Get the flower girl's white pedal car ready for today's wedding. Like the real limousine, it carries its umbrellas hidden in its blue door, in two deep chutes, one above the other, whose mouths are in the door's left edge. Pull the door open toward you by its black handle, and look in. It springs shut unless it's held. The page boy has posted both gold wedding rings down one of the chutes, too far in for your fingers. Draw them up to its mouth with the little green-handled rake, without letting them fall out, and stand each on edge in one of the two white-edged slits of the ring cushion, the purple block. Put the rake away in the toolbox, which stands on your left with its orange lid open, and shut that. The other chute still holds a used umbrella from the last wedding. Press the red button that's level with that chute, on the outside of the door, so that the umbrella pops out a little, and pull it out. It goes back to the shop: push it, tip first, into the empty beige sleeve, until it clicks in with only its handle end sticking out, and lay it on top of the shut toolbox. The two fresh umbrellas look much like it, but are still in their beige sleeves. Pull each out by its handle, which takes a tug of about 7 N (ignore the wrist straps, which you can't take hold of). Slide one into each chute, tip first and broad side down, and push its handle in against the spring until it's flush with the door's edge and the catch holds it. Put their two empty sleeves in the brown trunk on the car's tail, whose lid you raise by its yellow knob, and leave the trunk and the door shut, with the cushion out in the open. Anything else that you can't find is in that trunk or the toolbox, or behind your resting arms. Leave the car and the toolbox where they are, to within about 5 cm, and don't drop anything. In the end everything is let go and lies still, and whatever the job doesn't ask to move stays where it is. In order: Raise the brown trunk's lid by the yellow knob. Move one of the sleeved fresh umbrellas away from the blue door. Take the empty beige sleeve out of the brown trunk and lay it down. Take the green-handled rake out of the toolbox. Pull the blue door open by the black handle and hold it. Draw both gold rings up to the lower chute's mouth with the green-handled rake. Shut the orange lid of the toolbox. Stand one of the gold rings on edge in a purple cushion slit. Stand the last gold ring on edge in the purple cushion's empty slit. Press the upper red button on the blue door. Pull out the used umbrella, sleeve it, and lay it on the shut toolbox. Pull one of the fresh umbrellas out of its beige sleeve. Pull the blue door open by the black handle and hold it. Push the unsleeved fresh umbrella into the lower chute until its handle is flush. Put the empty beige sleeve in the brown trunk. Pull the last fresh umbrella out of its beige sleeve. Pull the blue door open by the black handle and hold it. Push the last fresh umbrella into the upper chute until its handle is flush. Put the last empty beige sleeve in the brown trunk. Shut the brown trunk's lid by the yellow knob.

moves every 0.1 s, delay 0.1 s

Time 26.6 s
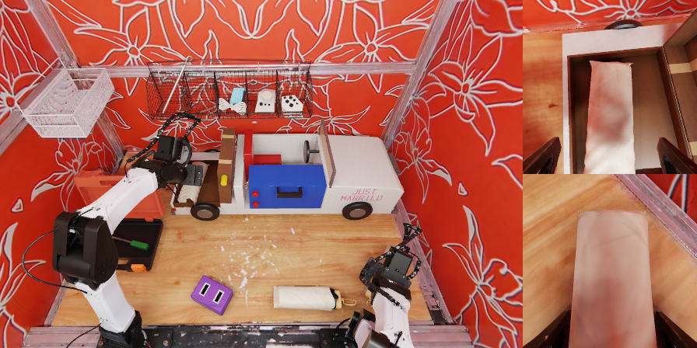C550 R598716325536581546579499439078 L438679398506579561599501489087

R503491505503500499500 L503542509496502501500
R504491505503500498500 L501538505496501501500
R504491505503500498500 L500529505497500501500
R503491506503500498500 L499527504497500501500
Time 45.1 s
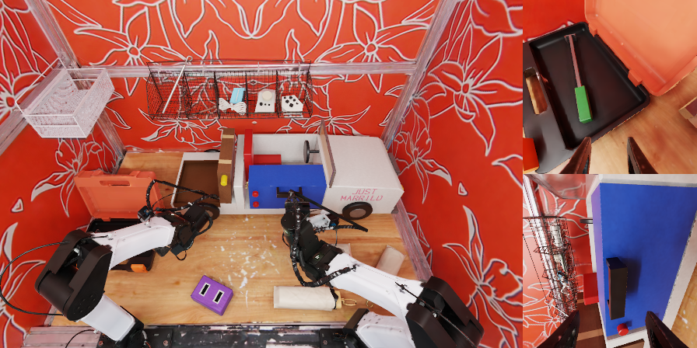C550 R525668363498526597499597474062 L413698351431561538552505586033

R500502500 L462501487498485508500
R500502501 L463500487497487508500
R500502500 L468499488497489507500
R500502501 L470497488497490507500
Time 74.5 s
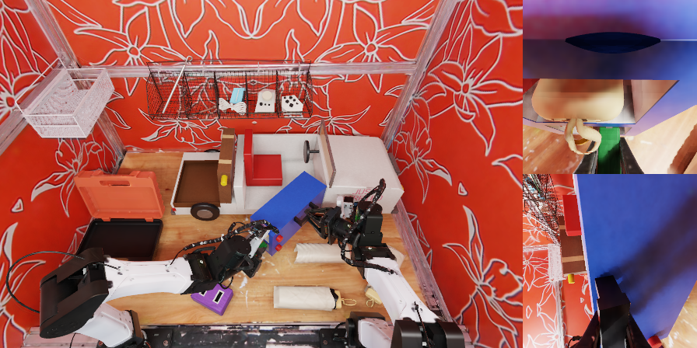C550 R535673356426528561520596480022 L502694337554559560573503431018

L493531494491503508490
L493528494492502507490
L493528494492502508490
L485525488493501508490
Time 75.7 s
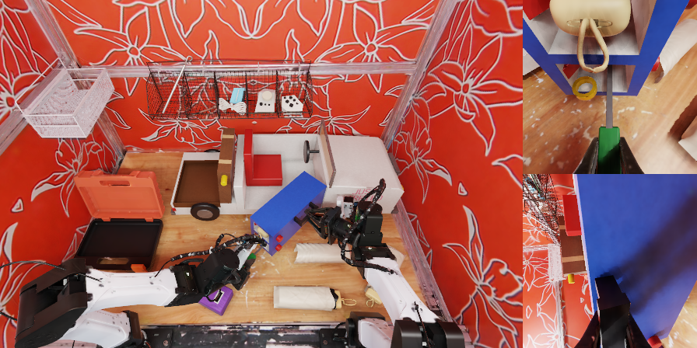C550 R535673356426528561520596480022 L493698329553560559573503432018

L478513478496502506490
L478512478496502505490
L478512478497501505490
L479511479497501505490
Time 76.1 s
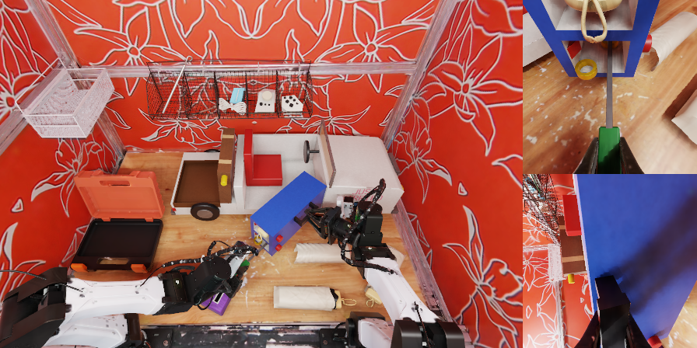C550 R535673356426528561520596480022 L488697324553561559572503431018

L481510481497501505490
L483510485497501505490
L487510490497501505490
L490510493497501504490
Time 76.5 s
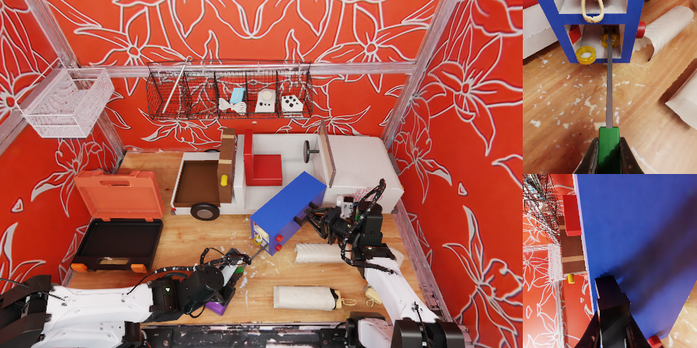C550 R535673356426528561520596480022 L485697320554561558572503431018

L493508496498501503490
L495505497
L497503497499501501490
L499500498
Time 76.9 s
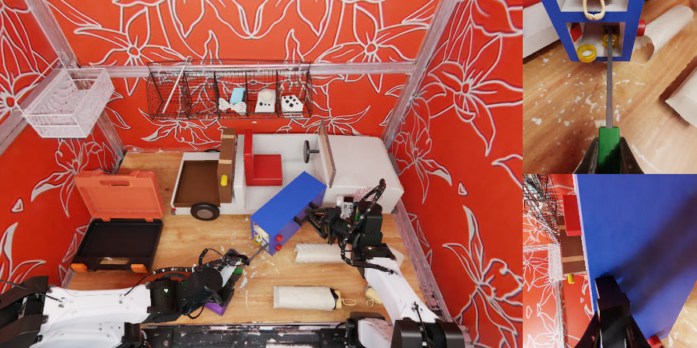C550 R535673356426528561520596480022 L484697319554561558572503431018

L501497499500500499490
L501497499
L501497499
L501498499
L501498499
L501498499
L501498499
L501498499
L501498499
L501498499
L501498499
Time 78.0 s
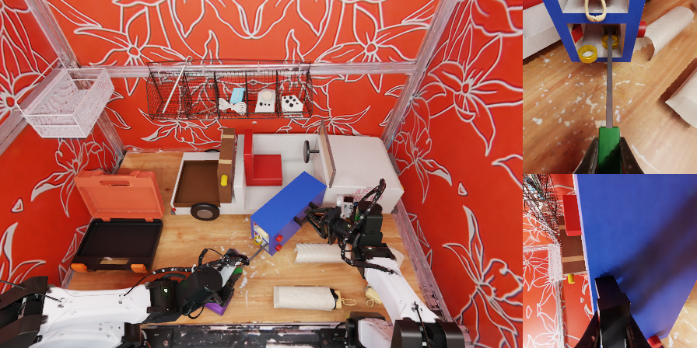C550 R535673356426528561520596480022 L484697319554560559572503431018

hold
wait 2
L496504495498501502490
L492509491497502504490
L489510489497502505490
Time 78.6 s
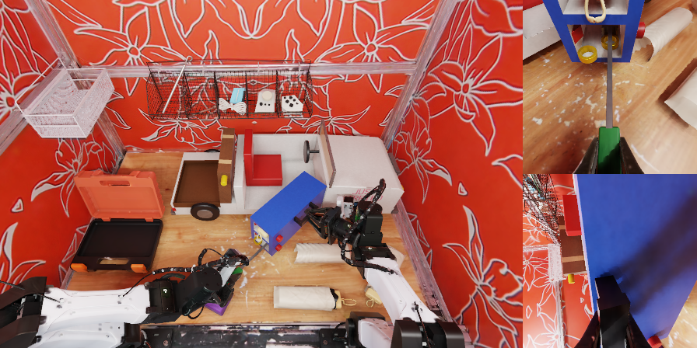C550 R535673356426528561520596480022 L484696319554561558572502431018

L487513489497501505490
L486514489498501505490
L486514490498500505490
L487512491498500505490
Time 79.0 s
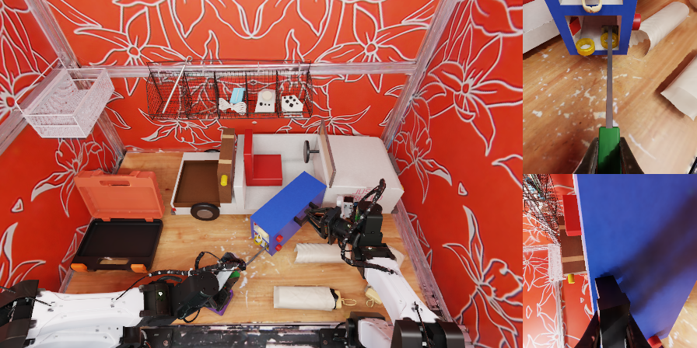C550 R535673356426528561520596480022 L482697316554562557571502430018

L487512491498501505490
L489512493498501505490
L491512495498501505490
L497505499500500502490
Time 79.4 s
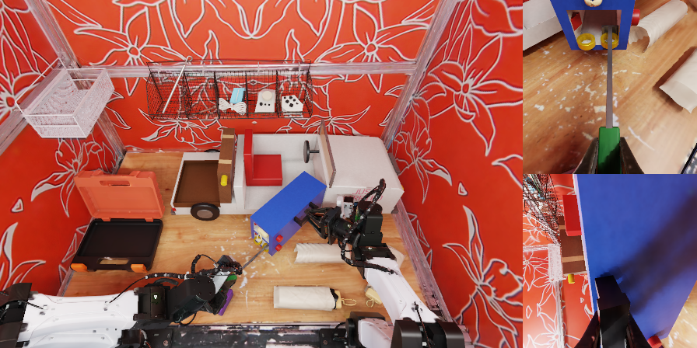C550 R535673356426528561520596480022 L480697314554562557571502430018

L502498502501499499490
L502498502
L501499502
L501499502
L501499502
L501499502
L501499502
L501499502
L501499502
hold
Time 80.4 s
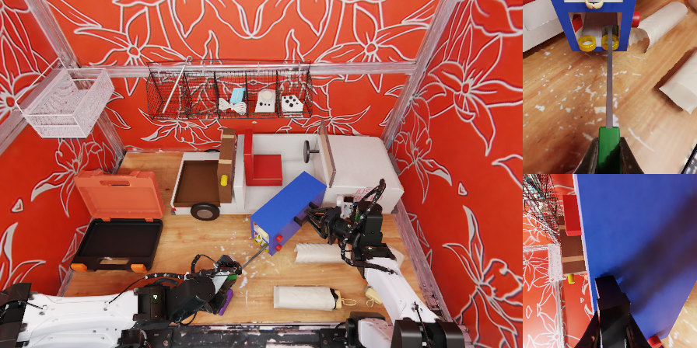C550 R535673356426528561520596480022 L480696315554561558572502430018

hold
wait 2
L507500504501501500490
L514499508501502500490
L514497507
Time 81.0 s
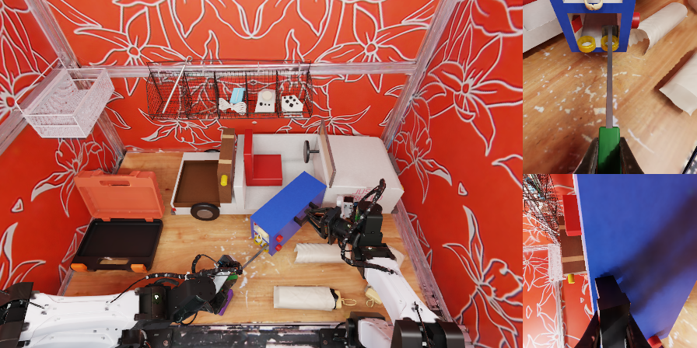C550 R535673356426528561520596480022 L481697315554561558572502430018

L511492508500503501490
L506490508499503502490
L505488509499502502490
L504490506498503502490
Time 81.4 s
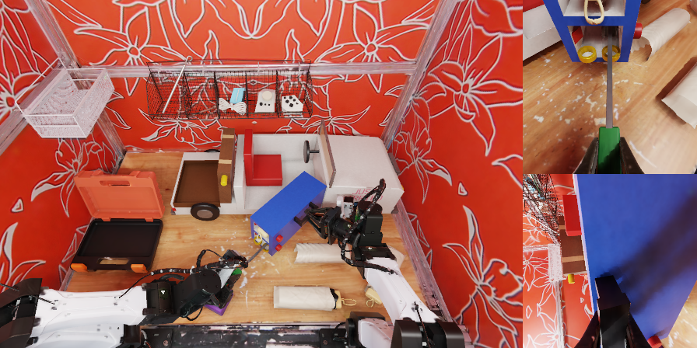C550 R535673356426528561520596480022 L484695319554560559572503431018

L502494503498503503490
L501496502498503503490
L501495502498503503490
L501496501498503503490
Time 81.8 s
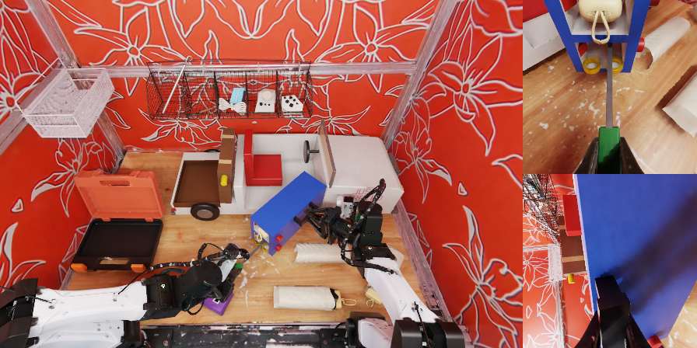C550 R535673356426528561520596480022 L485692321554560559573502431018

L501497500499503502490
L501500498499503502490
L500500498499502501490
L499498498499502500490
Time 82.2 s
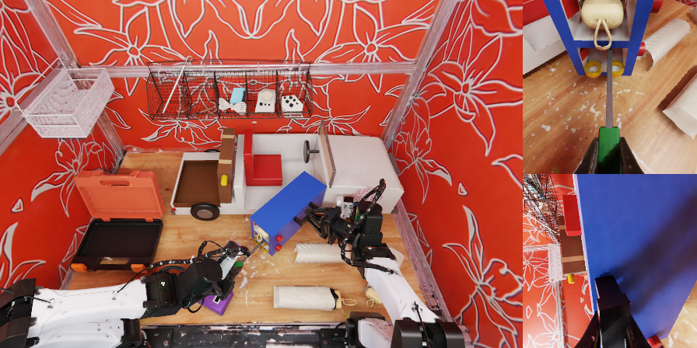C550 R535673356426528561520596480022 L485691322554560559573503431018

L499498498
L499498498
L499498498
L499498498
L499498498
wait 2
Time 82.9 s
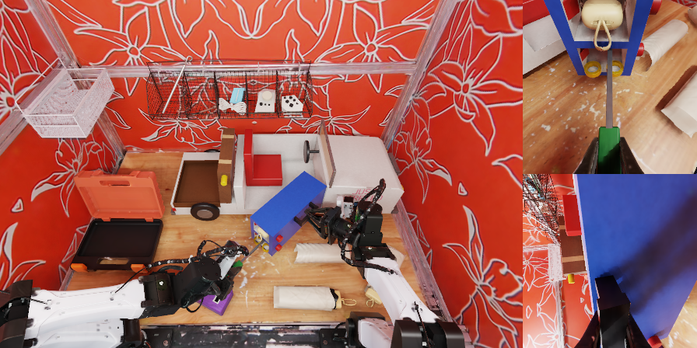C550 R535673356426528561520596480022 L484690321554561558572502431018

hold
hold
hold
hold
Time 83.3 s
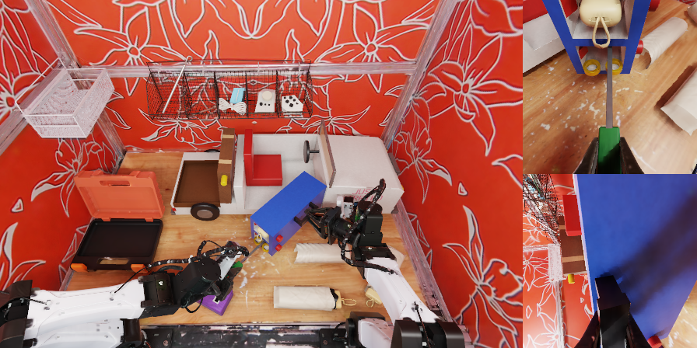C550 R535673356426528561520596480022 L484691321554561557572502430018

L501498501
L501498501
L489501496503498498490
L478505490506497497490
L466512483504496500490
L463517480502496504490
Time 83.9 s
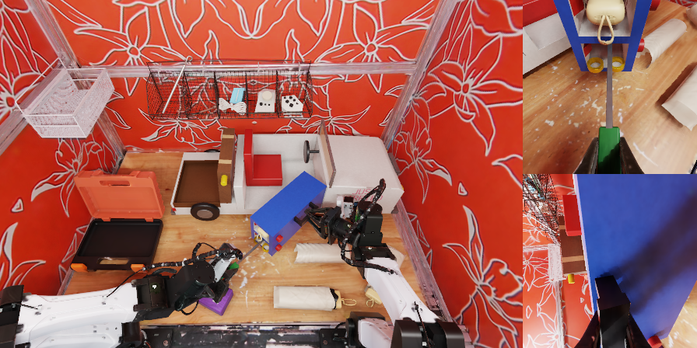C550 R535673356426528561520596480022 L479691318556558559571503430018

L472515486500495505490
L472514486500494505490
L469514485500494505490
L465512489499490504490
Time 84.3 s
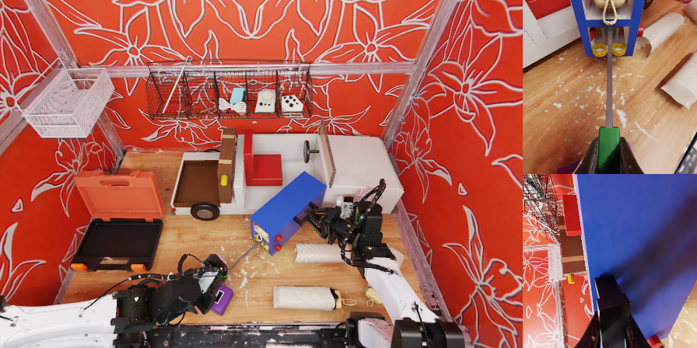C550 R535673356426528561520596480022 L474691313555558560572504430018

L462511497499484504490
L461511509498477505490
L460508516497472505490
L460505520497470504490
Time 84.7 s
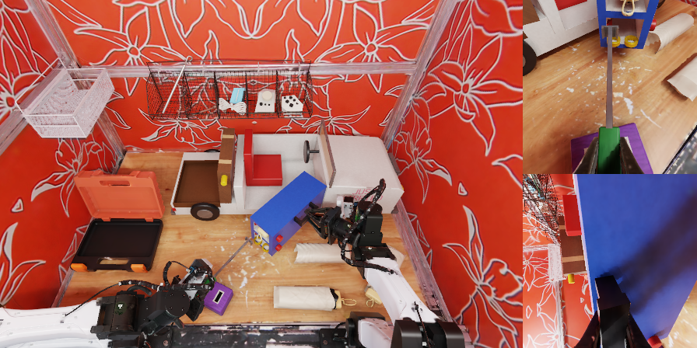C550 R535673356426528561520596480022 L465691311549558565579502439018

L462501521498469502490
L462504521499469502490
L461506520499469503490
L462505519499470503490
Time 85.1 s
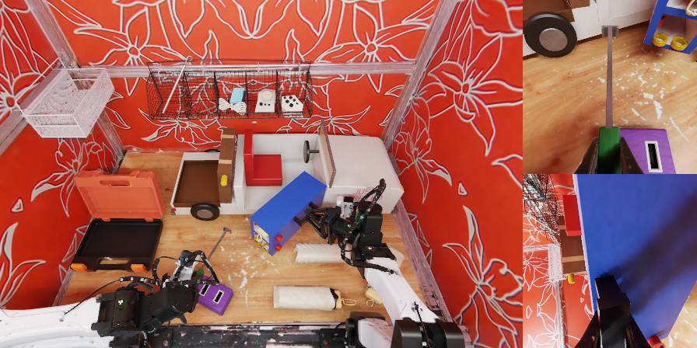C550 R535673356426528561520596480022 L455691317527562573593501464018

L463502519500470503490
L464502518500471503490
L464502517500471503490
L464502516501471504490
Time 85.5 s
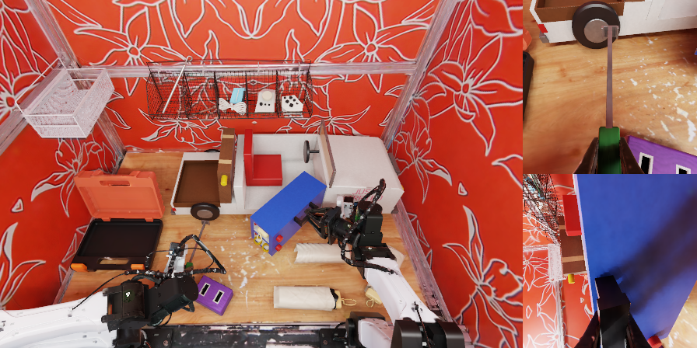C550 R535673356426528561520596480022 L447692322506565576600500491018

L464502515501471504490
L464502515501472505490
L463501514502472505490
L462502514502472505490
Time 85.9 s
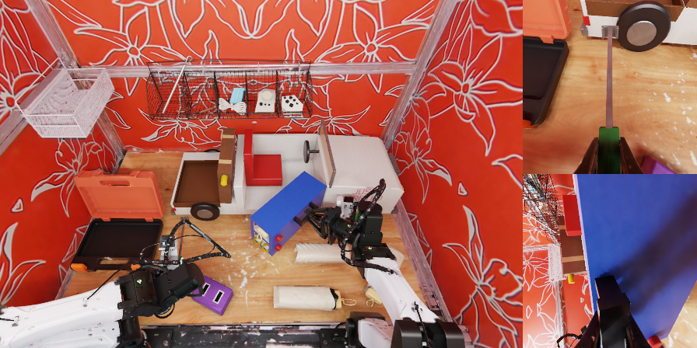C550 R535673356426528561520596480022 L439694327487567573599502515018

L462500514502473505490
L461501514501473506490
L461500513501474507490
L461501514501474507490
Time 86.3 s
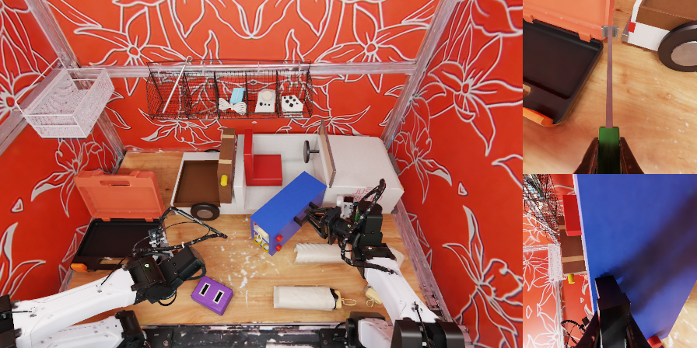C550 R535673356426528561520596480022 L429695333466568565589502545018

L460501514502474507490
L458501515502474507490
L457500517502475506490
L455499518501476507490
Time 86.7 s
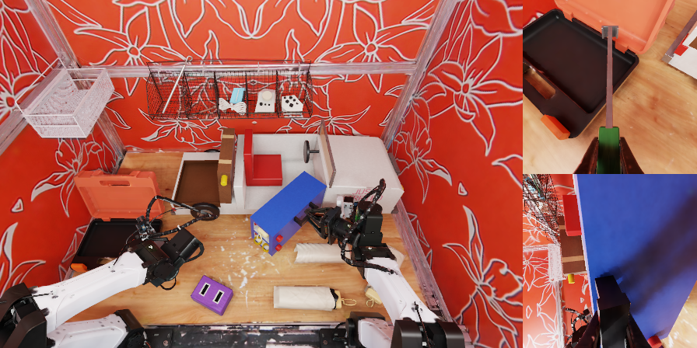C550 R535673356426528561520596480022 L418696338449568552574504568018

L454500518500478507490
L465500512499485508490
L465501511499487508490
L462501512499486508490
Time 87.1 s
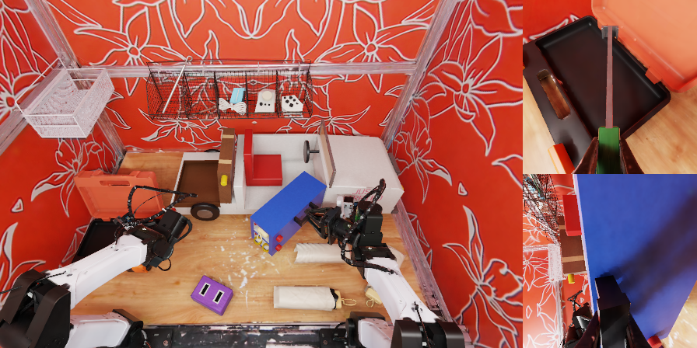C550 R535673356426528561520596480022 L407696343440568542559503581018

L459501513499485508490
L460507512499486507490
L463513510499487507490
L473524500496491507490
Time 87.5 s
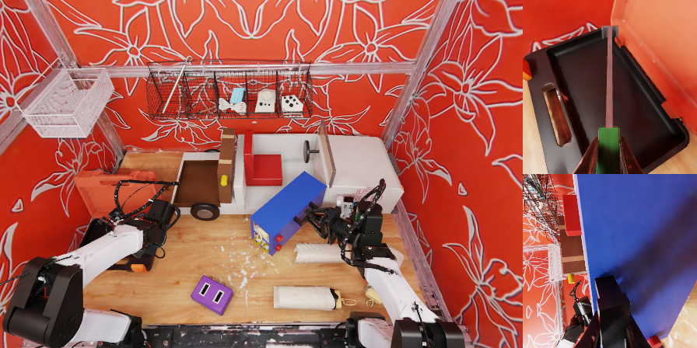C550 R535673356426528561520596480022 L396698348433567532545502589018

L483529491493495507490
L491524487493498507490
L492525484492499507490
L494524485493500506490
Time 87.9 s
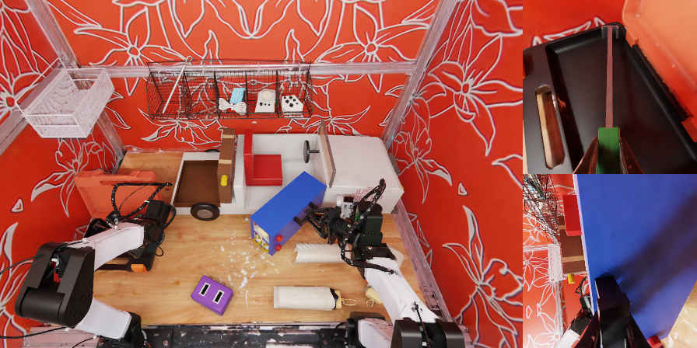C550 R535673356426528561520596480022 L392705349431567527540504592018

L494524485493500506490
L494521485493500506490
L495515487494500506490
L495510487494499505490
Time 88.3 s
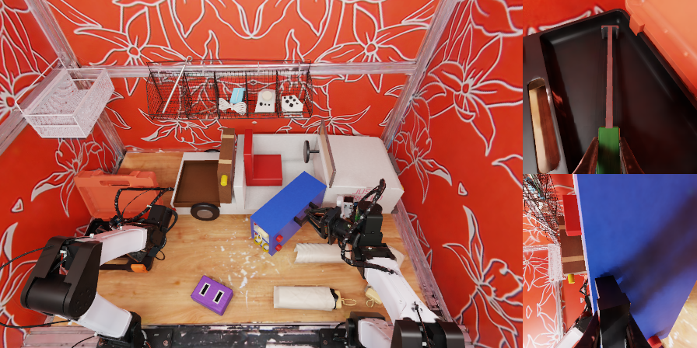C550 R535673356426528561520596480022 L392710348431567526540505592018

L494507487494499506526
L494507486493499506526
L494507486493499506521
L495508485493499505500
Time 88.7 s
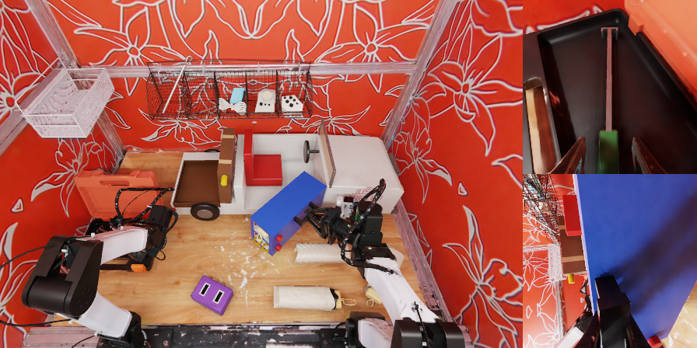C550 R535673356426528561520596480022 L391710349431567527540504592042

L495508485493499505500
L495508485493499505500
L498502493497499503500
L501497500502499500500
L500497500
L500498499
L500498498
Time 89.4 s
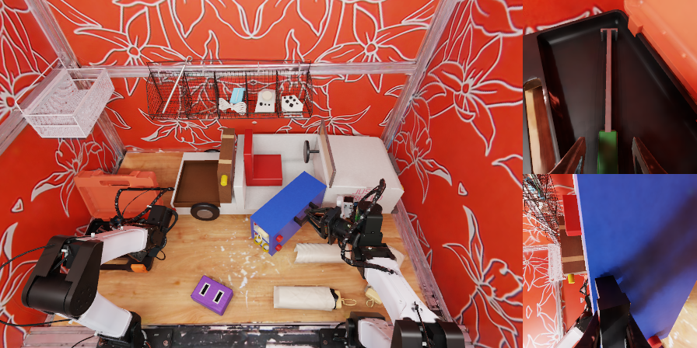C550 R535673356426528561520596480022 L391710349431567527540504592042

L501498498
L500499497
L500499497
L500499497
L500499497
L500499497
L500499497
L500499497
L500499497
L500499497
L500499497
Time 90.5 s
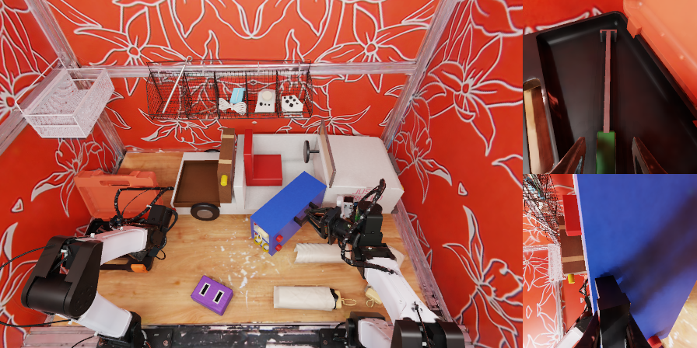C550 R535673356426528561520596480022 L392710349431567528539502592042

L500499497
L499499497
L499499497
L502481489495500500500
L506463482492499500500
L506455491496498492540
L504461500499497485540
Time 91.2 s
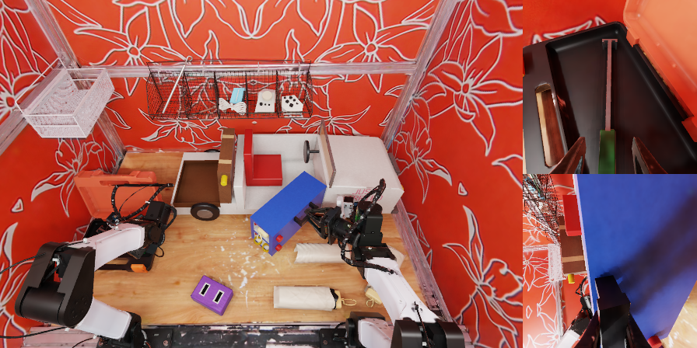C550 R535673356426528561520596480022 L392702349431567528539501592052

L499472503499496479531
L498478504499495476511
L500476504501495475506
L504473505503495474500
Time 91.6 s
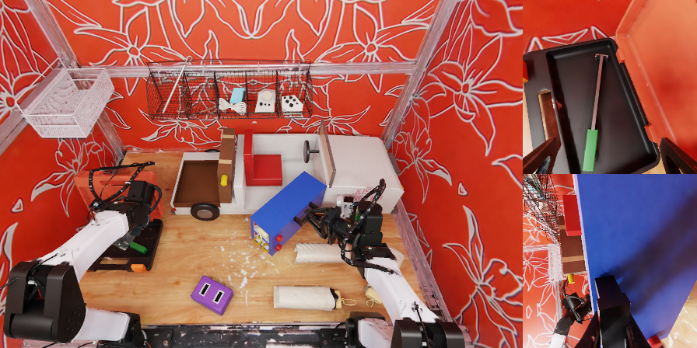C550 R535673356426528561520596480022 L391688354443576529532487594092

L504472506503495474500
L505473507503494474500
L505476510503494473500
L505480512502495473500
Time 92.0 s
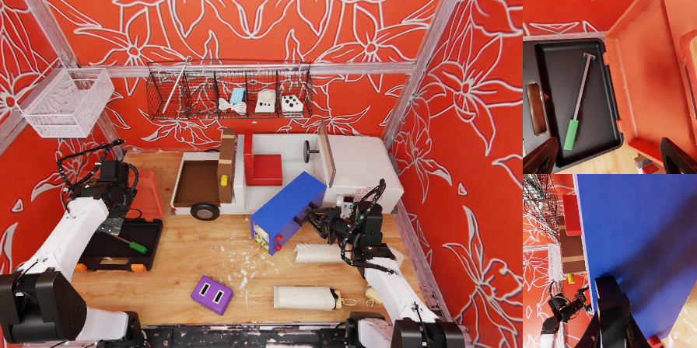C550 R535673356426528561520596480022 L389673360461585535518469593092

L503486519503495472500
L502487524504495472500
L500494532505496474500
L499500537505496476500
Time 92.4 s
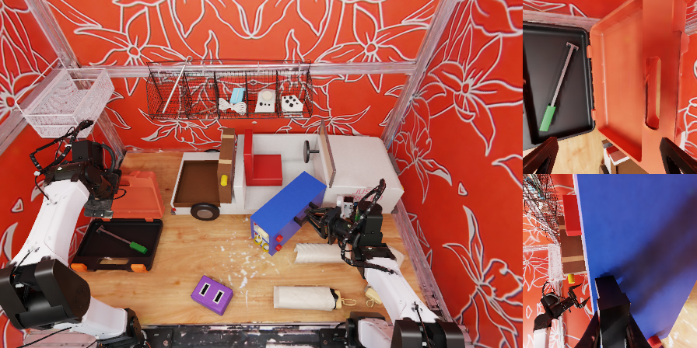C550 R535673356426528561520596480022 L386664368478589541502459591092

L500505533504497480500
L499510530503498484500
L498511526503499488500
L496510524502499491500
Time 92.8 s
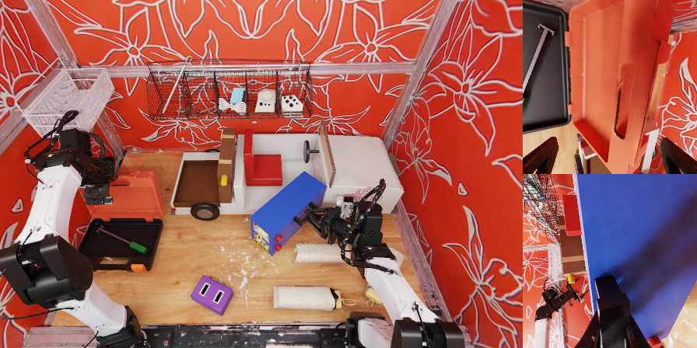C550 R535673356426528561520596480022 L384665376489589544493455589092

L495509523502499493500
L496507521503499494500
L496507518502499495500
L496507516502499496500
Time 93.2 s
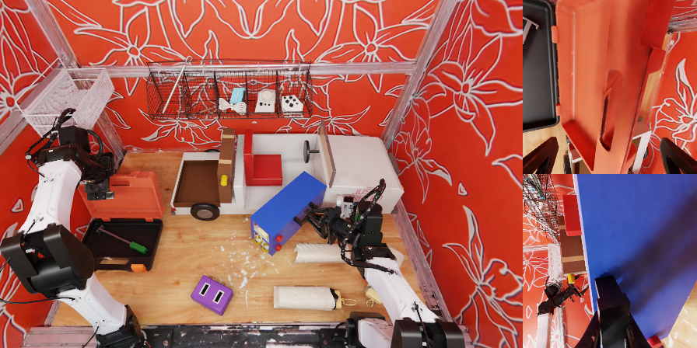C550 R535673356426528561520596480022 L382666381492589545489454588092

L496507515502499496500
L497508513501500496500
L498507511501500497500
L499507509
